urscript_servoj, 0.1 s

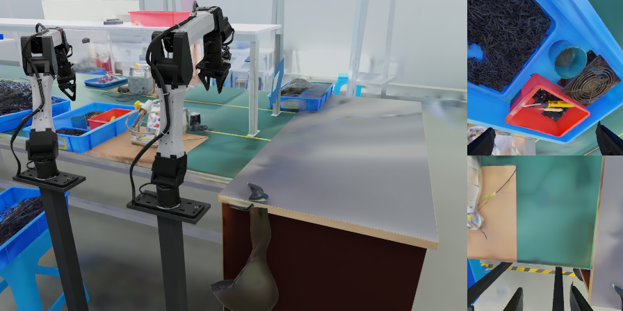R joints 0 99 113 -88 -7 2, 355 -210 266, 29 12 -95, 0 -99 -13, 39. L joints 34 122 124 -81 7 -99, 384 462 179, 24 1 -97, 72 67 18, 91. Camera -773 -751 556, 85 35 -40, 38 -92 0
servoj([-0.0028, 1.7363, 1.9797, -1.5277, -0.1148, 0.0371]) # right
rq_move(146) # right
servoj([0.5912, 2.1207, 2.1724, -1.4224, 0.1303, -1.7233]) # left
rq_move(3) # left

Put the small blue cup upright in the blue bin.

rq_move(145) # right
servoj([0.5871, 2.0930, 2.1599, -1.4278, 0.1301, -1.7273]) # left
rq_move(1) # left
